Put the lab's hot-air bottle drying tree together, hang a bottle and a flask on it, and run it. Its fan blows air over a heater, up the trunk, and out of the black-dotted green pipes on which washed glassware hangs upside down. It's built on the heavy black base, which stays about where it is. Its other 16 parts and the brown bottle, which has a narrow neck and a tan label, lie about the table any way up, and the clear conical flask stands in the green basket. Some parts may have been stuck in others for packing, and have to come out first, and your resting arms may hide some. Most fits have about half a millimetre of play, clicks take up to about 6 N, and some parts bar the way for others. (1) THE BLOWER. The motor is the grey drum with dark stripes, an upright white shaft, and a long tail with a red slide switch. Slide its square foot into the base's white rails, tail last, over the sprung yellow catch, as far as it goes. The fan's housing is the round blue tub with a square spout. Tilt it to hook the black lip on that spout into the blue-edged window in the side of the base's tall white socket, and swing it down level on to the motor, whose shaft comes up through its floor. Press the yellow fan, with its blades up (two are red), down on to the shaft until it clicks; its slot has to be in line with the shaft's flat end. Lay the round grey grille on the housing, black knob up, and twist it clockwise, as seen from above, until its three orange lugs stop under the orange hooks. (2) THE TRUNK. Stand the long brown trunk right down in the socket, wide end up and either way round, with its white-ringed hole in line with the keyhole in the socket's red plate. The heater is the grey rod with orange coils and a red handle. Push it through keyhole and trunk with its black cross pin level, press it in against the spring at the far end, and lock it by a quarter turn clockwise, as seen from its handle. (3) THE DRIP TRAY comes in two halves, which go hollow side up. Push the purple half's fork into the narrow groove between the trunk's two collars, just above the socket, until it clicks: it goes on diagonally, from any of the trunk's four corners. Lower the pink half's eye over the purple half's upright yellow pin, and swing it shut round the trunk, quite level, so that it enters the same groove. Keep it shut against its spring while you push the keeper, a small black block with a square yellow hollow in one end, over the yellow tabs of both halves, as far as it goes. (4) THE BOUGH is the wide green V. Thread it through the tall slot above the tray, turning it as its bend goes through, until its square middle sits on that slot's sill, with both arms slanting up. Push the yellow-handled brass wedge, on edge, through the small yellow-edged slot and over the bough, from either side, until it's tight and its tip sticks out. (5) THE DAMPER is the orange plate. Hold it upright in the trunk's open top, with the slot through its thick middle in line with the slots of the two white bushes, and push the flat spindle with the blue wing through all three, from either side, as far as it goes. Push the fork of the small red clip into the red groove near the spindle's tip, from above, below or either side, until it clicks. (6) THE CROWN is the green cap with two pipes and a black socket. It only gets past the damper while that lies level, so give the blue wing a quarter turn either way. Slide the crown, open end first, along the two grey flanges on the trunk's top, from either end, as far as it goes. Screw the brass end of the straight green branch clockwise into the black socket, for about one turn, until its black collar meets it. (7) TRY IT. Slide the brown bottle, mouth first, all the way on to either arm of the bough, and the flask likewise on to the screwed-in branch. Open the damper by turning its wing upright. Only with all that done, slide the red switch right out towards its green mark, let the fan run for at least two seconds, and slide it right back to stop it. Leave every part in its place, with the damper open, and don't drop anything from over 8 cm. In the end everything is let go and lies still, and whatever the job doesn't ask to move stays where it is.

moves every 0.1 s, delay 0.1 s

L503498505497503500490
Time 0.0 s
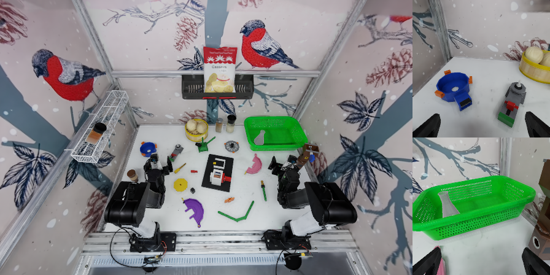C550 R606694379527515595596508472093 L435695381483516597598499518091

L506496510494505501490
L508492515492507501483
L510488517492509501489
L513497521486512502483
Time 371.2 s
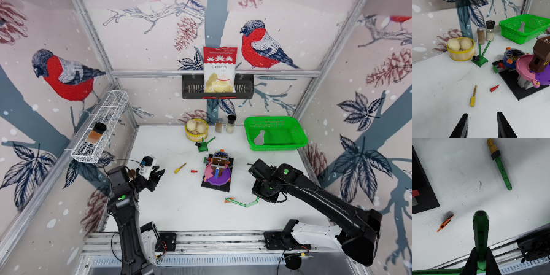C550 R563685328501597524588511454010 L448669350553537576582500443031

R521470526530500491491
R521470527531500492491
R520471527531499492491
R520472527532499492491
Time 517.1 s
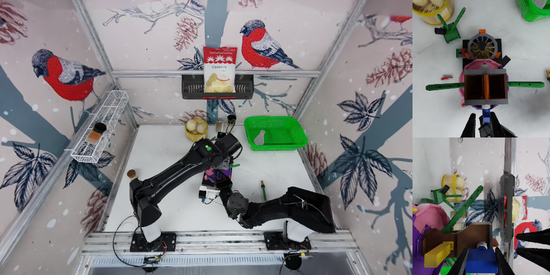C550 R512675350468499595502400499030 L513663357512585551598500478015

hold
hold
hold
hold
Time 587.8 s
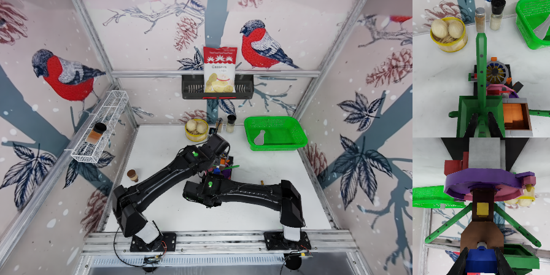C550 R512677349520552583402502522030 L507659366516570570598500478010

hold
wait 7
L500498500502500499491
L501498500
L502499499
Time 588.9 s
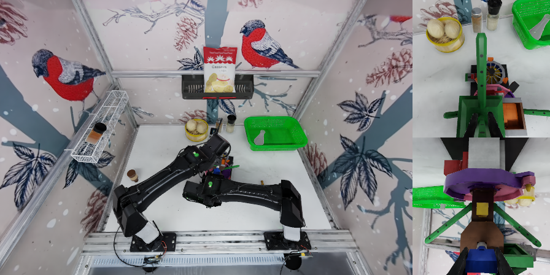C550 R512677349520552583402502522030 L507659366516570570597500478010

L503499499
L504499499
L504499499
L504499499
L504499499
L504499499
L504499499
L502499500
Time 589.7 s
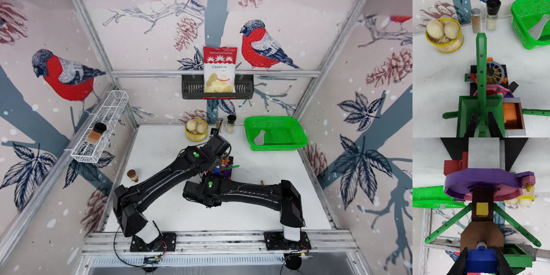C550 R512677349520552583402501522030 L508659366517570570597499477010

hold
L499498501
L499498501
L498499501
L499499501
L502499500
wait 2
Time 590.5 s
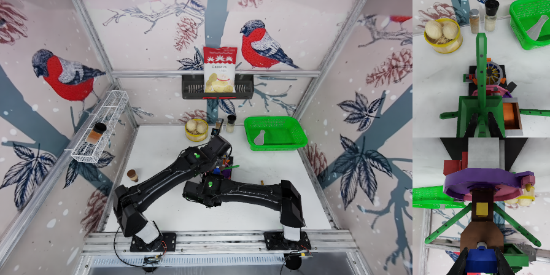C550 R512677349520552583402501522030 L509659365517569570597500477010

hold
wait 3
R500500499501500504490
R500499500502500508490
R500499500502500512490 L501498500
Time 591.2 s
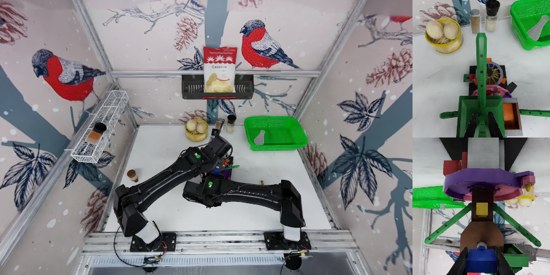C550 R512677349518551584403499522030 L509660365516569570598499478010

R499498500502500514490 L500498501
R498498499502499514490 L500498501
R498498499502499514490 L500498501
R498498499502499514490
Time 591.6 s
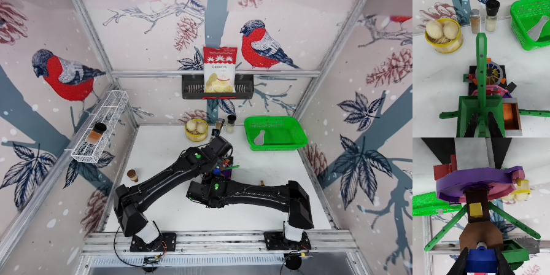C550 R512677349510550586404482522030 L509660365516569570598499478010

R498498500502500514490
R498498500502500514490 L502498500
R498498500502500514490 L504498500
R499498499502499511490 L506498499
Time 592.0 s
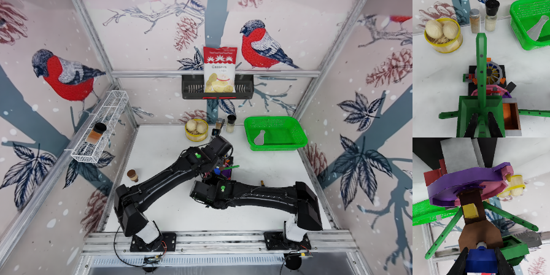C550 R511677349504549587407471521030 L510660365517569570597499478010

R499498499501499507490 L507498499
R499498499500500503490 L507499499
L507498499
L508498499
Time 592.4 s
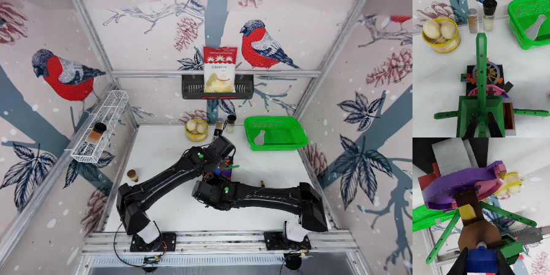C550 R511677349502548588408466521030 L512659365516570570597500477010

L509499498
L506499499
L504498500
L502498500
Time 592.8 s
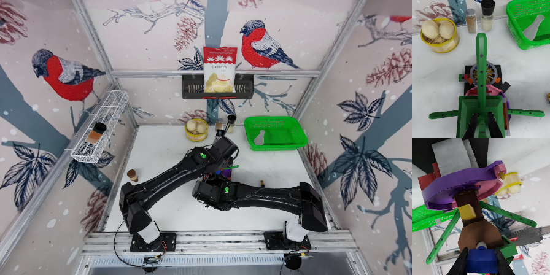C550 R511677349502548588408466521030 L514660364517570570597499477010

hold
hold
hold
hold
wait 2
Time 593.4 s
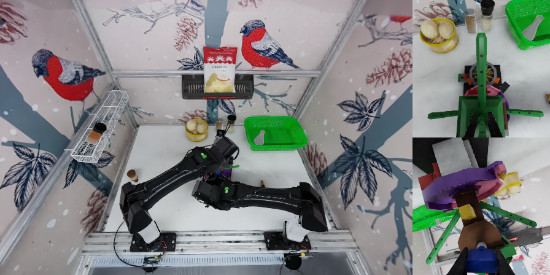C550 R511677349502549587408467521030 L514660364517570570597499477010

hold
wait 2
L501499500
L503499500
L504499499
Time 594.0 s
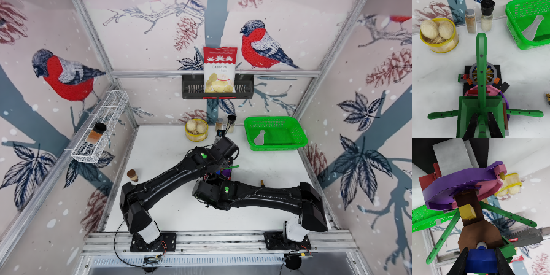C550 R511677349502549587408467521029 L514660364516569570597500478010

L505499499
L506499499
L507499499
L505499500
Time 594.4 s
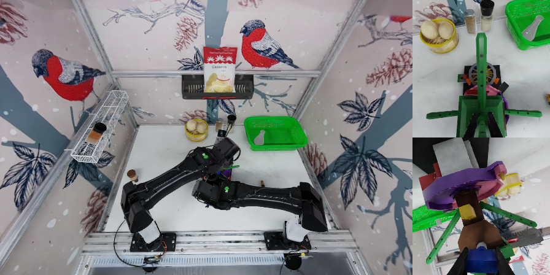C550 R511676349502549587408467521029 L515660364516569570597500478010

L504499500
L502499500
L502499500
L502499500
L502499500
L502499500
L502499500
hold
hold
L502499500
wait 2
L503499500
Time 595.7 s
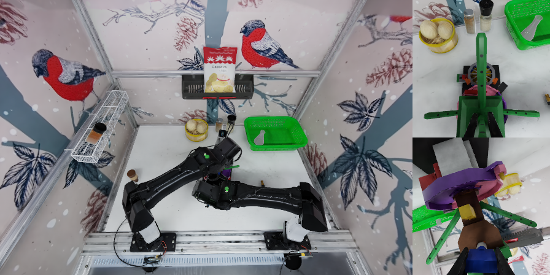C550 R511676349502549587408467521029 L516660364516569570598500478010

L504499500
L504499500
L503499500
L503499500
L503499500
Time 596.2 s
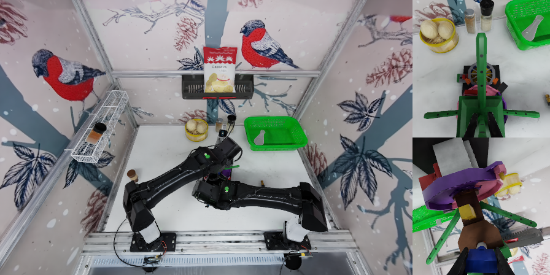C550 R511676349502549587408467521029 L516660364515569570598500479010

L503499500
L503498500
L503498500
L503499500
L503499500
L502498500
L502498500
L502499500
L502498500
L502499500500500499519
L502499500500500499519
L501500500499500500515
L493513498496499504500
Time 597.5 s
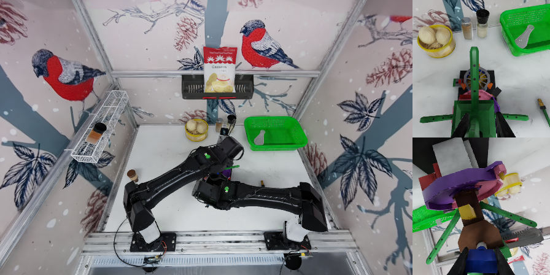C550 R511676349502549587408467521029 L519655365519565573597496478029

L492515497495500505500
L492515497495500505500
L491509491495500505500
L490503485495500505500
L486495477495501504500
L481487468494502504500
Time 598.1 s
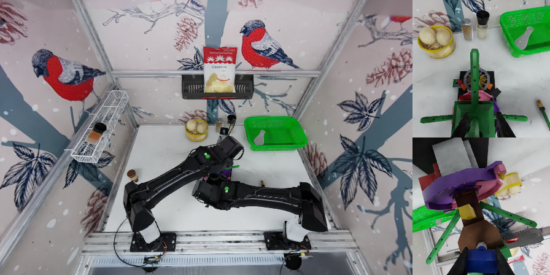C550 R511676349502549587408467521029 L518654363519566573597496478029

L472488468493506501500
L464490471492509498500
L455498478491510497500
L445512486491508501500
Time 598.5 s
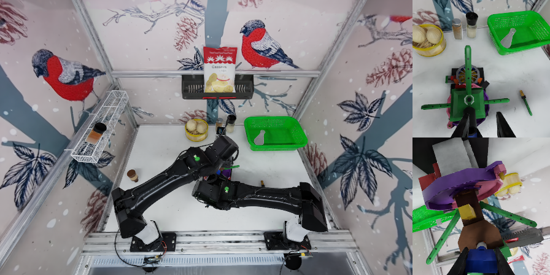C550 R511676349502549587408467521029 L514644354539563567592479467029

L438524493492506503500
L439529491493506503500
L450527490494505504500
L452525488497505503500
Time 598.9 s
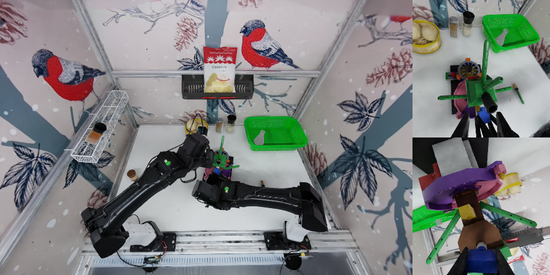C550 R511676349502549587408467521029 L500644353549560564587470462029

L455527488499505503500
L452533488498504503500
L463528491497502505500
L471527491498502505500
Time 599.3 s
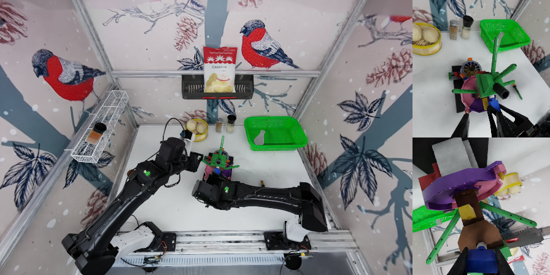C550 R511676349502549587408466521029 L490644351555553564583466457029

L475531491498502506500
L471536491498500507500
L472532491498500507500
L476529493497499507500
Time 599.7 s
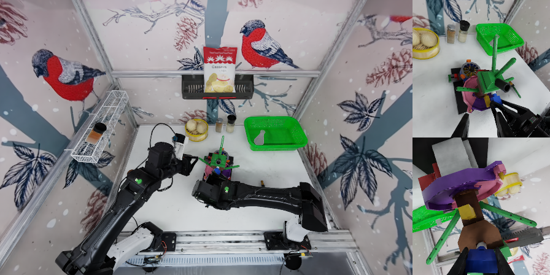C550 R511676349502549587408466521029 L486645349561547564579466450029

L478531494496499508500
L478533495495498508500
L477534495494497508500
L477533495494497507500
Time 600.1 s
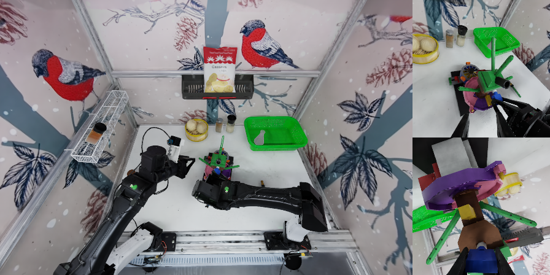C550 R511676349502549587408466521030 L484646348563544565578467447029

L481532495494497507500
L484533496492497508500
L486532498491496508500
L485532499491495508500
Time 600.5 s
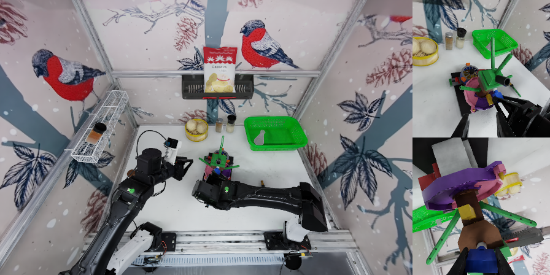C550 R511676349502549587408466521030 L483646347565541564576467444029

L484533500491494509500
L484533500490494509500
L486530499491494508500
L489524497492496506500
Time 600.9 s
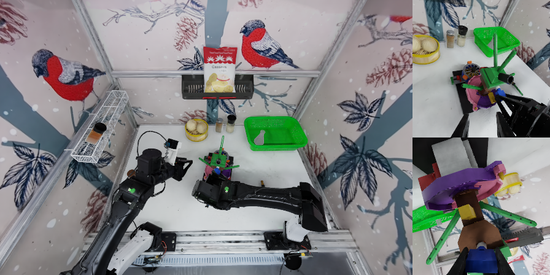C550 R511676349502549587408466521030 L481649347562544565579469447029

L492519497493497505500
L495512496495498503500
L498506497497499502500
L500502498
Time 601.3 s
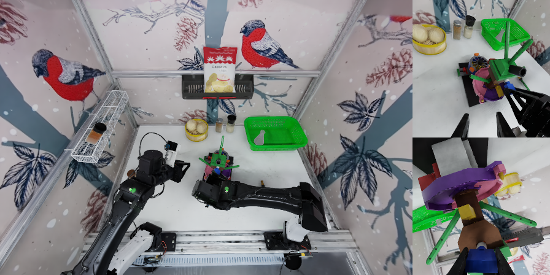C550 R511676349502549587408466521030 L478654347557551564582470451029

L501500499
L502498499
L502497500
L501497500
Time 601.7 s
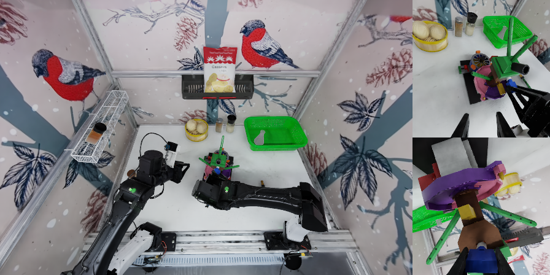C550 R511676349502549587408466521030 L478654347557552564582470452029

L501497500
L501497500
L501497500
L501498500
L501497500
R500500500501500507490 L501498500
R500500500503499514490 L501498500
R500499500504499521490 L501498500
R500498500505499523490 L501498500
R499498501504500524490 L500498501
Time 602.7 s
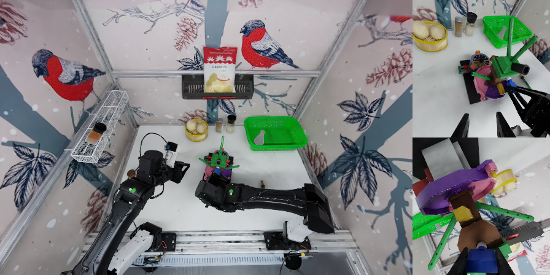C550 R511676349494545589415451519030 L478654346557552564582470451029

R499498501504500524490 L500498501
R499498501504499525490 L500498501
R499498501504499526490 L500498500
R499498501504499526490 L500498501
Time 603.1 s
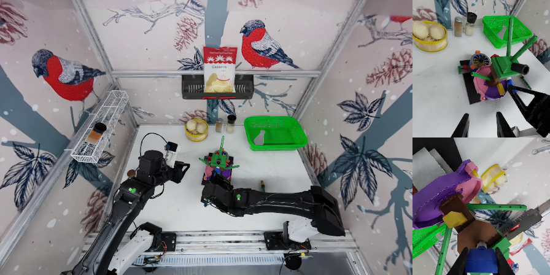C550 R511676349485537592428432515030 L478654346557552564582470451029

R499497500504499526490
R499497500504499526490
R499497500504499527490
R500497501503499524490
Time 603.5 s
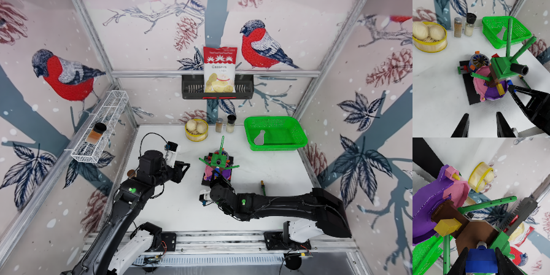C550 R511676349478527594446417511030 L478654346557551564582470451029

R500497500502498521490
R500498500502498518490
R499498499502498518490
R499498499502498517490
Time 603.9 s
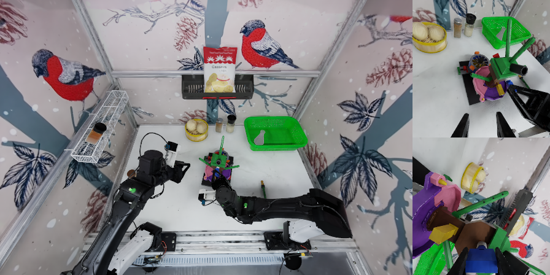C550 R511676349474520594460409508030 L478654346558551564582470451029

R499498500502498518490
R500498501502498518490
R499497501502498519490
R498497501502498519490
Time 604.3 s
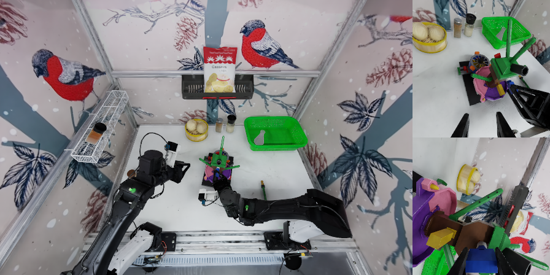C550 R511675349472515595469405506030 L478654346558551564582470451029

R498497500502498519490
R498497500502498519490
R498498500503498519490
R498498501503498520490
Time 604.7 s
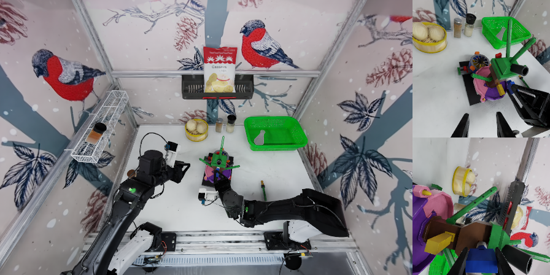C550 R511675349470509595482402503030 L478654346558551564582470451029

R498497501503498520490
R499498500503498519490
R499498500503497518490
R499498500503497514490
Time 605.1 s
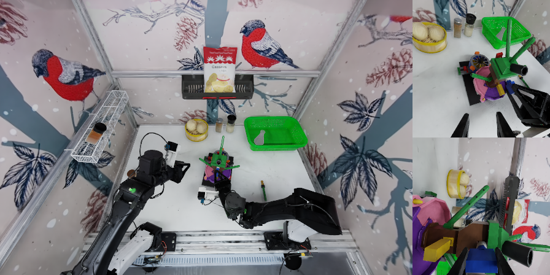C550 R511675349470502595495400501030 L478654346558551564582470451029

R499498500502497510490
R499498499501497507490
R499499499501496506490
R499499499501496506490
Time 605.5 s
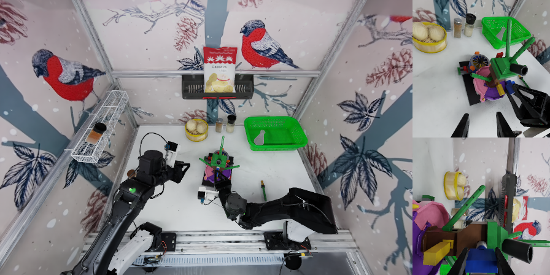C550 R511675349471501596498400500030 L478654346558551564582470451029

R499499499501496506516
R498498499501497505516
R498498500501497504514
R495506499500496499500
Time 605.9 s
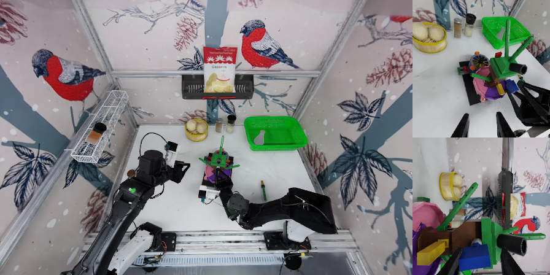C550 R512673349471497596505400499045 L478654346558551564582470451029

R494506499499496498500
R494506499499496497500
R498506490499497497500
R501506481499497496500
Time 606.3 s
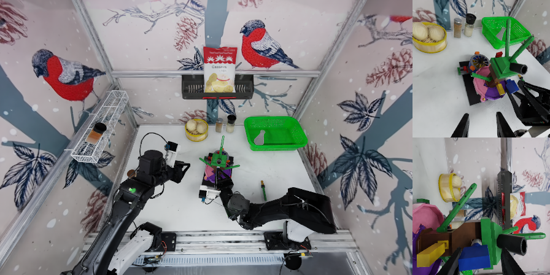C550 R512673349470497595506400499045 L478654346558551564582470451029

R507508471497499498500
R511508464495500500500
R514511472491504504500
R516516484487508507500
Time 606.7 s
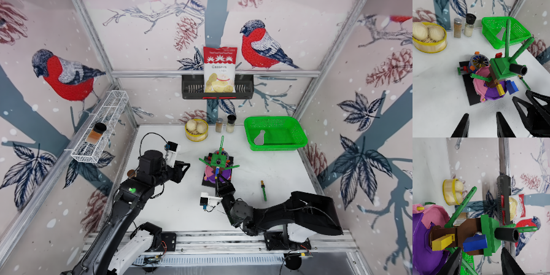C550 R513672339466497594513401502045 L478654346558551564582470451029

R520521494484511508500
R522522497483512509500
R527517500483512511500
R531514503484513512500
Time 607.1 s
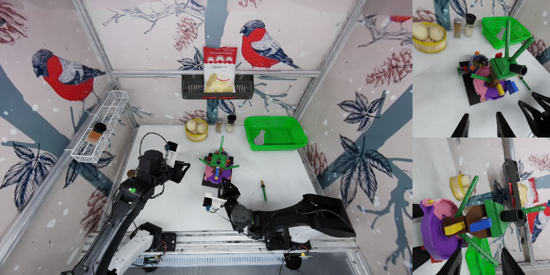C550 R518675338475507596530406515045 L478654346558551564582470451029

R538514506484514512500
R543516509484514511500
R549518512484515510495
R552519512483514509495
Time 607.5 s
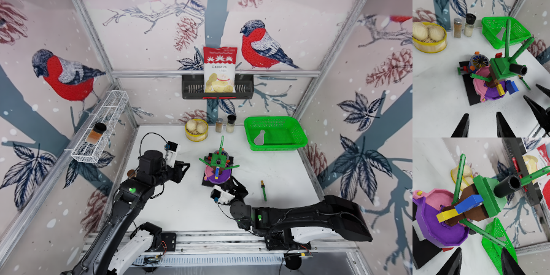C550 R529675341484517597551417522043 L478654346558551564582470451029

R536518506487509503500
R535519504486508502500
R536521503484508502500
R531517502487506501500
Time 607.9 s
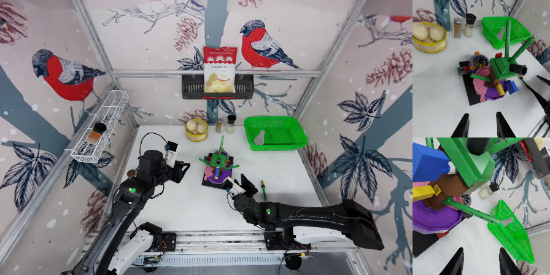C550 R540679345492527596563427526040 L478654346558551564582470451029

R536517501486508503500
R538521499484508503500
R532520498486507500500
R534522496484508501500
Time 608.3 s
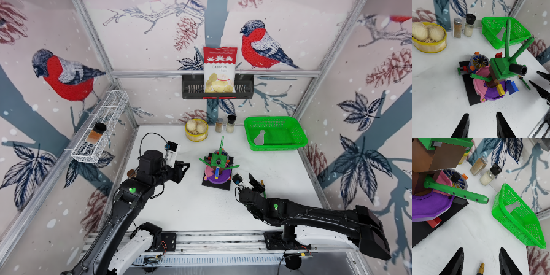C550 R552682347499538592574439526040 L478654346558551564582470451029

R535526494482508501500
R539527492480509503500
R542527490479511505500
R538530485478510505500
